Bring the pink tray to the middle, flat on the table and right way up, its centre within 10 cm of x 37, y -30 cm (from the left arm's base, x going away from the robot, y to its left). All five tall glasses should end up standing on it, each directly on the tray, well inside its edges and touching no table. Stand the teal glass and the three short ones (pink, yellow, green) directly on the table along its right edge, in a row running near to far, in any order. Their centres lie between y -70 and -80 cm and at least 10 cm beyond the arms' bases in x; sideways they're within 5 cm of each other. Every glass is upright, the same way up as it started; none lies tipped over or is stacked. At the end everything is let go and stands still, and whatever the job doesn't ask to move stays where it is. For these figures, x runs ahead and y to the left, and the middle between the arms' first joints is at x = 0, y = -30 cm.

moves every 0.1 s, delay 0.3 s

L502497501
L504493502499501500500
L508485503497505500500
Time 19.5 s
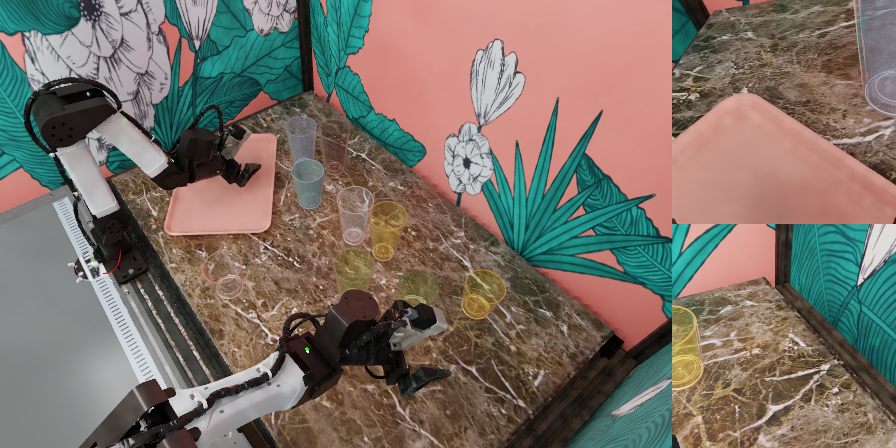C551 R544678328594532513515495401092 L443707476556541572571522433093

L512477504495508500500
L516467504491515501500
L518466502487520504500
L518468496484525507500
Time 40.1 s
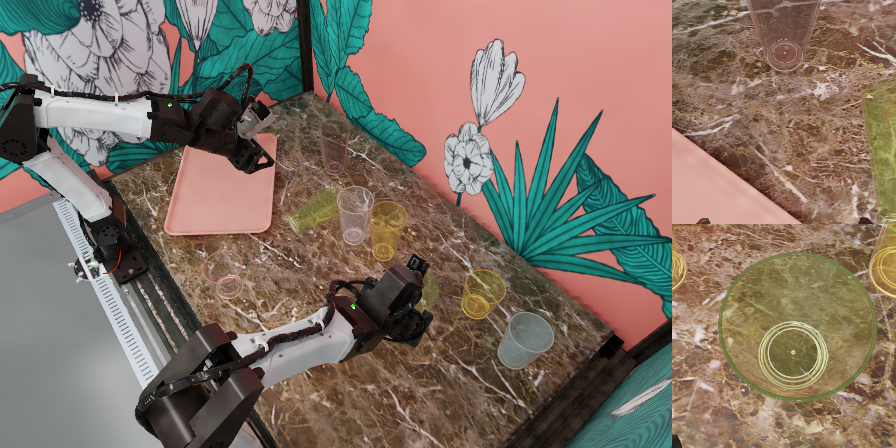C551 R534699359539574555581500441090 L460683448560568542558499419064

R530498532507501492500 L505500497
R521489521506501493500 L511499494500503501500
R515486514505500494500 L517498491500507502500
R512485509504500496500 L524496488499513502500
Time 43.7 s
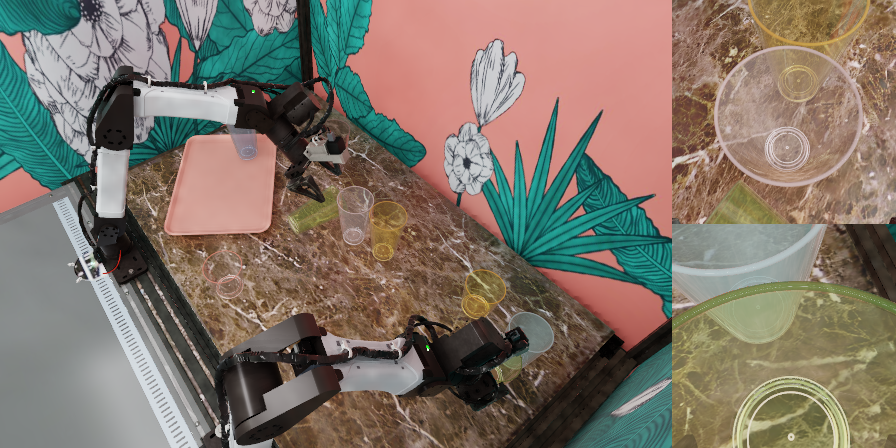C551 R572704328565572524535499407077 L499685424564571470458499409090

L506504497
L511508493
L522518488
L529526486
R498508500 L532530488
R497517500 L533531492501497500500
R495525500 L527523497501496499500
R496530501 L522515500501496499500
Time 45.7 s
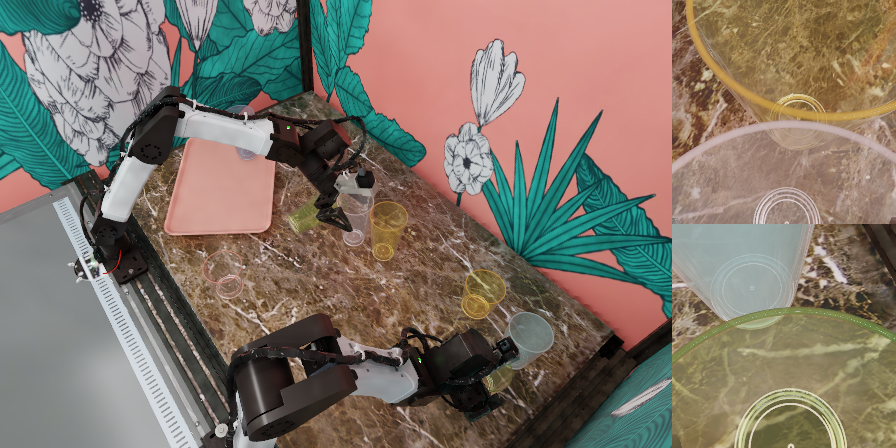C551 R571712328567570524535499406090 L514701416563571469458499409085

L499498501500500500485
L499498501500500500485
R498499499 L499492500
R496498499 L498486499
R492492498 L495474496500498500490
R489486496 L493462494500497499490
R484477494 L486448489500494498490
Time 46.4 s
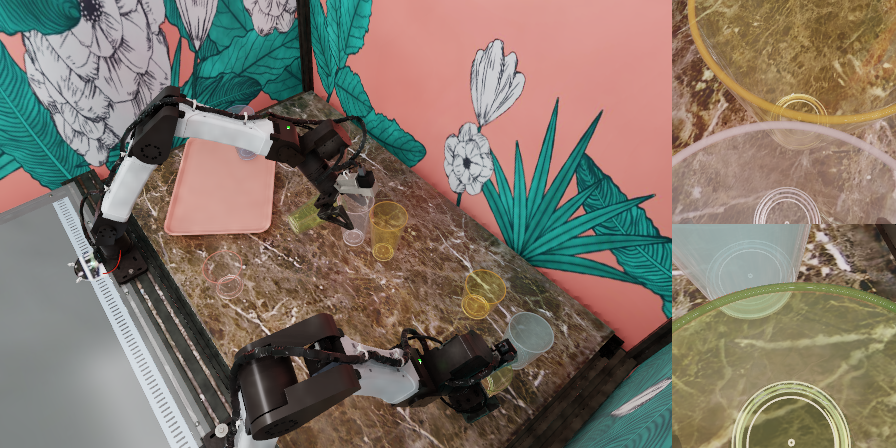C551 R570713328566571524535499406090 L514701416563572470458498409079

R482467493 L481436485500491496490
R480461493 L468429486501487496490
R478463492 L455434489500483497490
R478469494 L441452508500479500490
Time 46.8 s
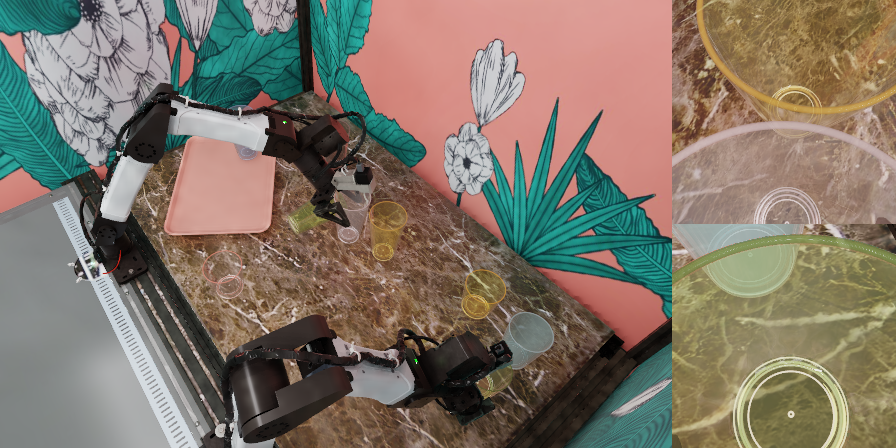C551 R567712326564573523535499406090 L511696415562574473462498407079

R478474496 L433466525499477501490
R482477504499502501500 L428482543499475502490
R486478513499503501500 L426491557500475501490
R491476524500504501500 L427498565500474500490
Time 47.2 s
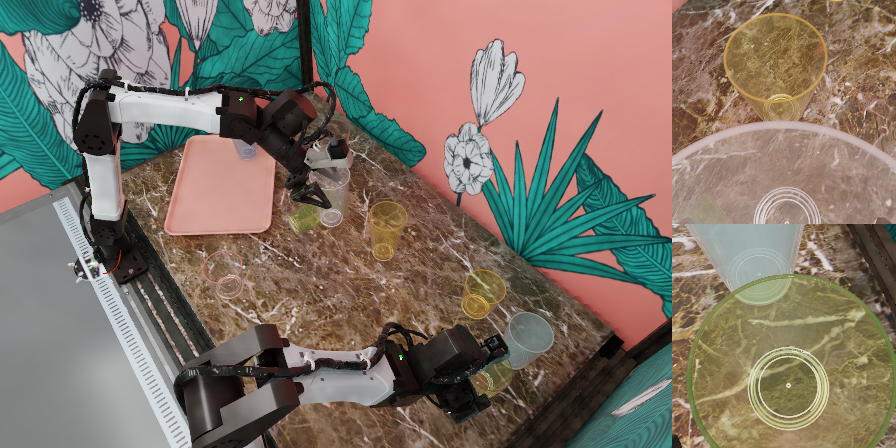C551 R562701325566571524535499406090 L497675412569571483476500403079

R497470530501506499500 L428501564501474500490
R503467539501507497500 L430504560501475500490
R503472544501508498500 L430507558500475500490
R503484546500509500500 L429511558500474500490
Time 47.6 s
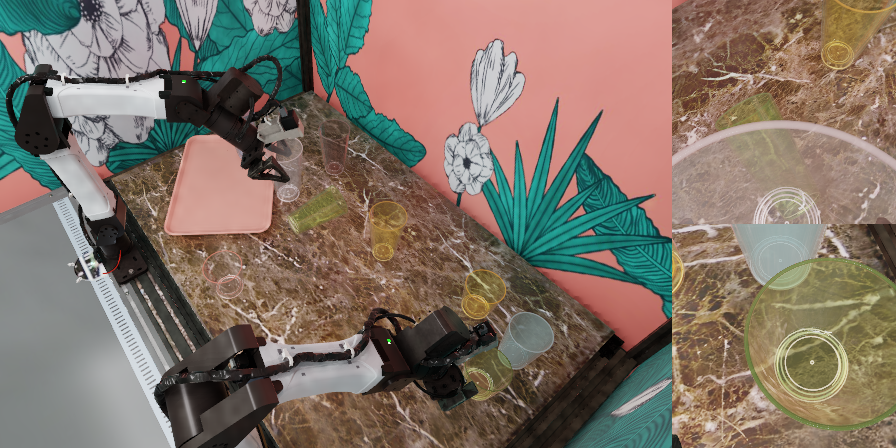C551 R557698330564573522535498406090 L473671429570572502502500400079

R502491545500510500500 L428513557500474500490
R503495540500511500500 L430515555500474500490
R504496537500511499500 L432516554500475500490
R507496531500511499500 L439518557500477499490
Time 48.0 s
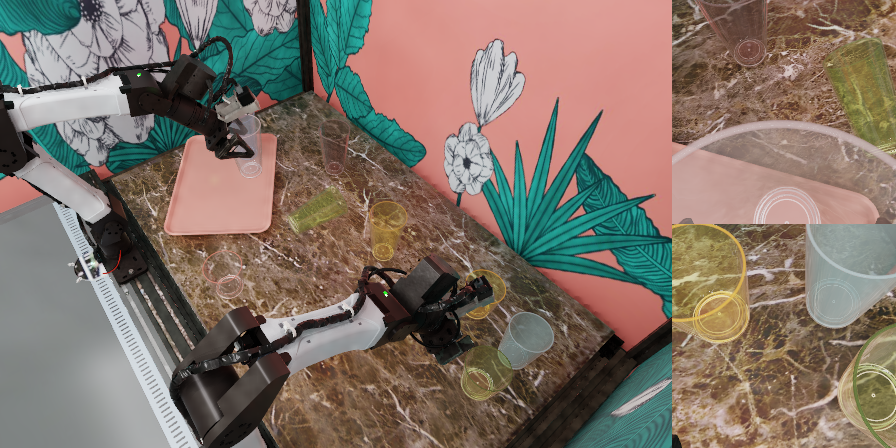C551 R557691347566572521532499405090 L448673450566571523533501405079

R507496528500510498500 L446519561500478499490
R510499520500509498500 L462519563501482498490
R512502515500507498500 L477518565503485498490
R513503507500506498500 L491520554504491497490
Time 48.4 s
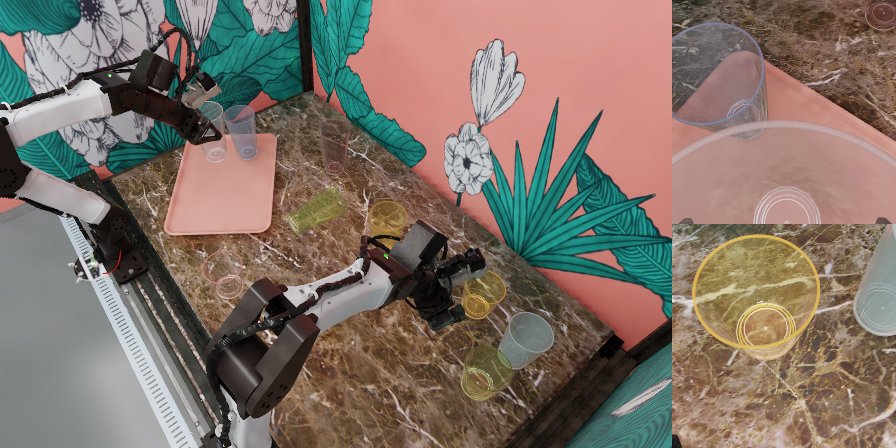C551 R558693360567573516526498403090 L423679469553573543563500422079

R514503504500504498500 L498518544505494497490
R512498502500503497500 L502512529506497496490
R513494503501502497500 L503511518506499497490
R511489503502502496500 L503507511504500497490
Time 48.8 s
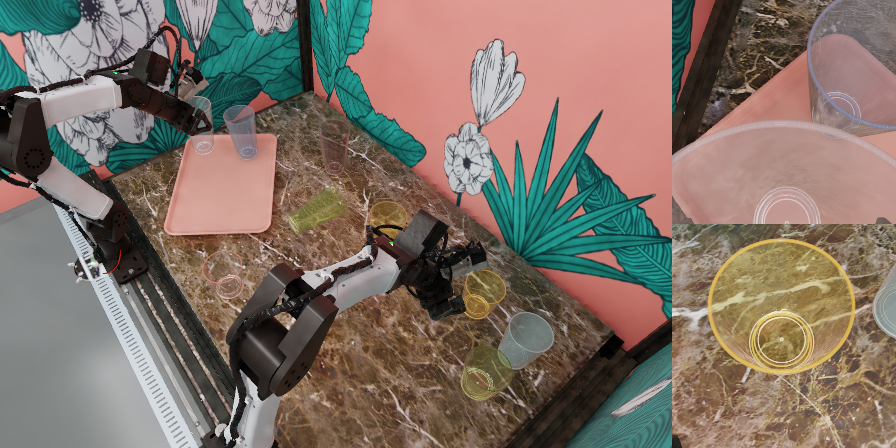C551 R560697365567573512521497402090 L413688487542575551577500436079

R510487503502502496500 L503502509504500498490
R509487502502502496500 L502500508503500498490
R509488502502502496500 L502500507503500498490
R508488502502502496500 L501501505
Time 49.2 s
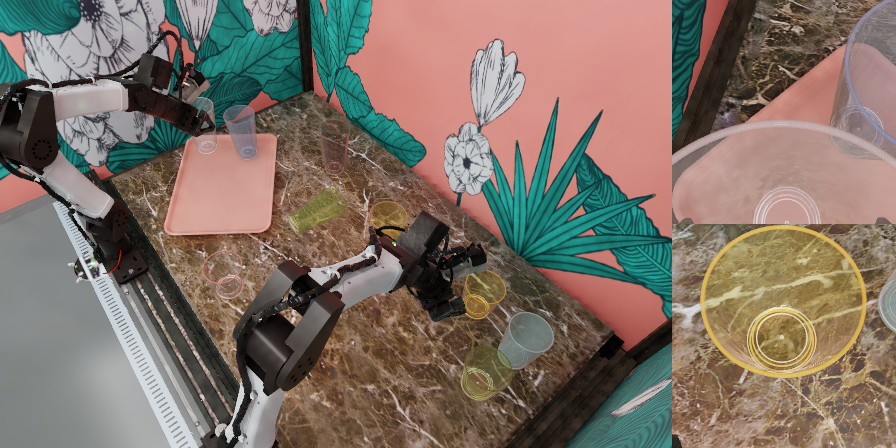C551 R561699366566574511521496402090 L413691491542573553578501437079

R508488502502502496500 L501501505
R507490501502501497500 L501502504
R505493501 L501501503
R503497500
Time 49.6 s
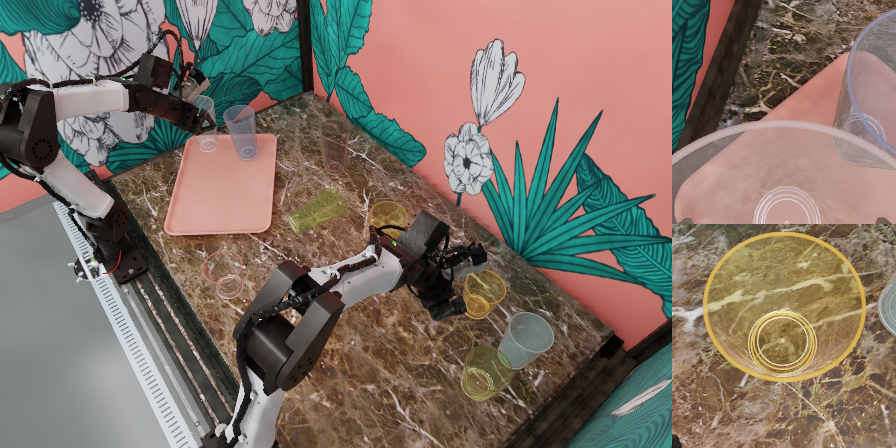C551 R562698366567573511520497402090 L414691492543572555578501437079

R501498500
hold
hold
hold
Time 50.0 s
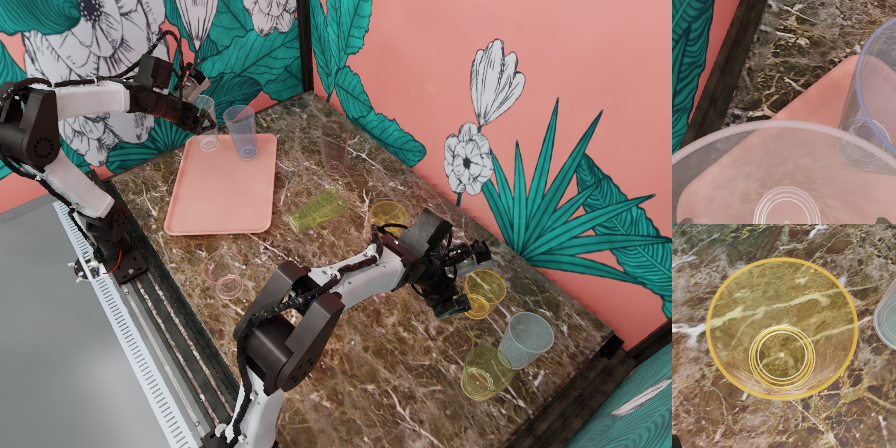C551 R563696366569572512519498402090 L414691493543571556578501438079

hold
hold
L500508499
L499515499
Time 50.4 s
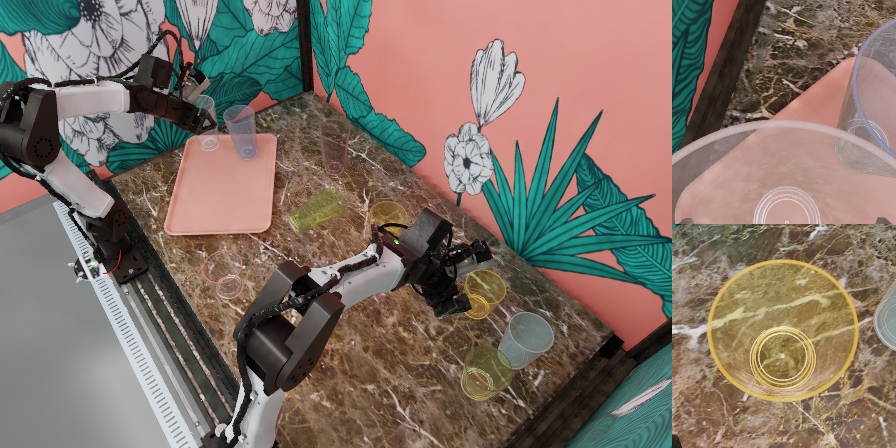C551 R563696366569572512519498402090 L414691493544571556578501437079

L500520500
L500520501
L501512503
L501505504
L502499505503500499515
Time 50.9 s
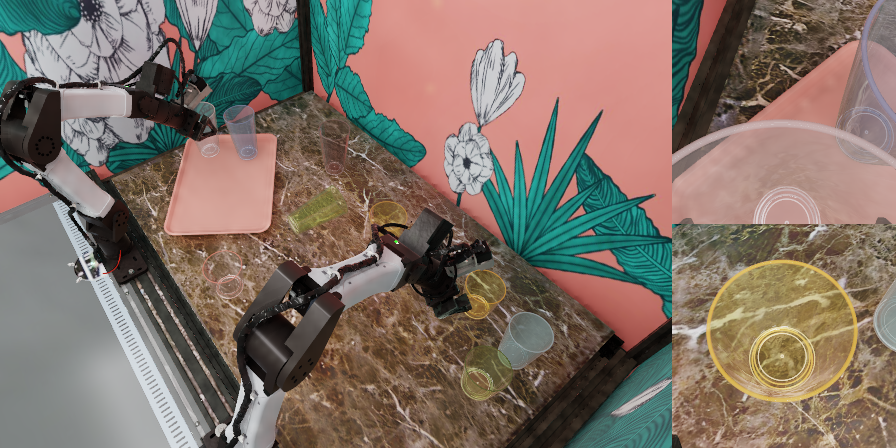C551 R563696366569572512519498402090 L413697492543572554578500437079

L502497505502500499515
L501497503501500499512
hold
hold
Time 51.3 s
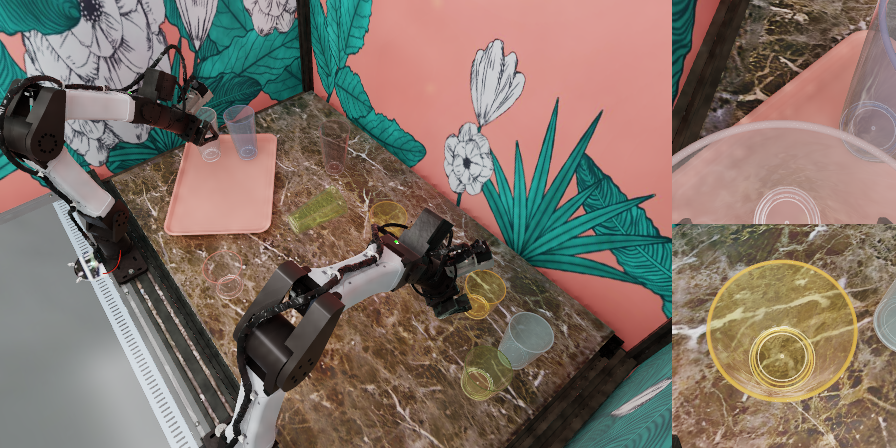C551 R563696366569572512519498402090 L414699492544571555578501437085

L500502499
L500502499
L499502499
L497497496
L495492493
L489480486
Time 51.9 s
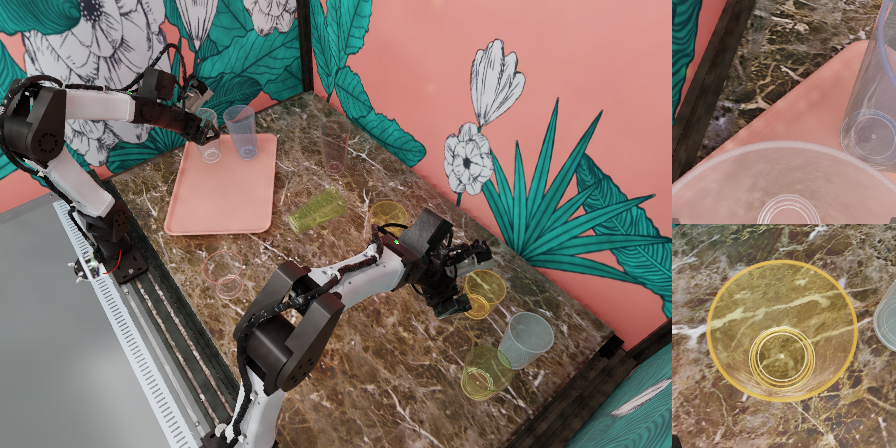C551 R563696366569572512519498402090 L414699493544570556578501437090

L485467479
L482457474
L482456471
L498465467496504502500
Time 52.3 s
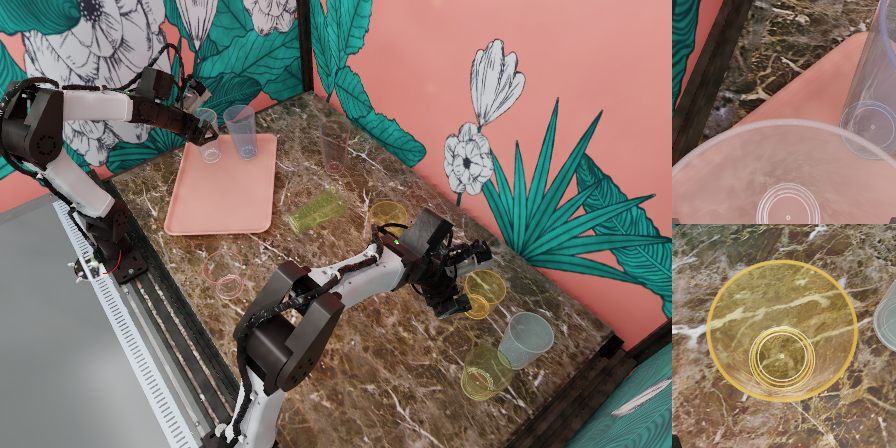C551 R563696366569572512519498402090 L412697491544571555579500438090

L513474464492506503500
L537482457488509503500
L551486451485510504500
L560494447484510506500
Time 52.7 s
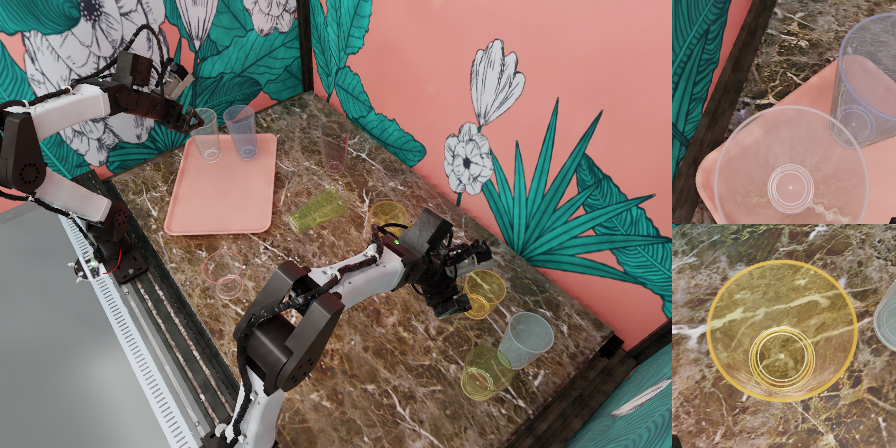C551 R563696366569572512519498402090 L409682485545568557579500438090

L562502449483508508500
L562514450484506510500
L561519452485505511500
L560522455487504511500
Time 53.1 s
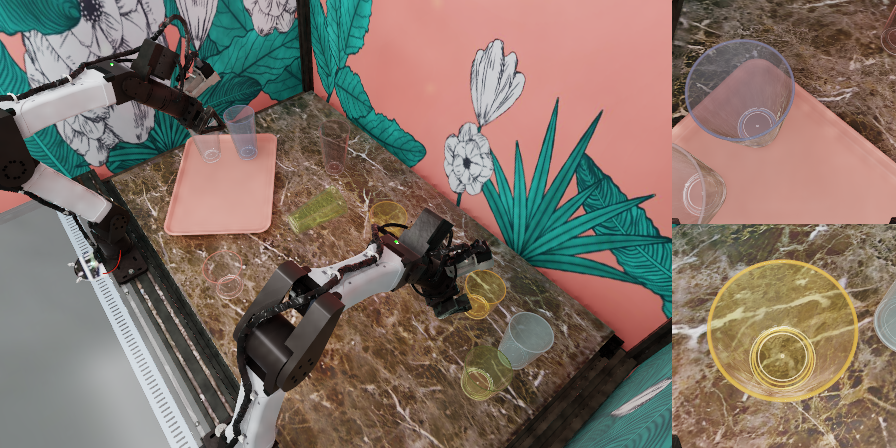C551 R563696366569572512519498402090 L430675470554574540566493425090

L561521457489504511500
L562522457491503510500
L562522457493503509500
L555524461494502509500
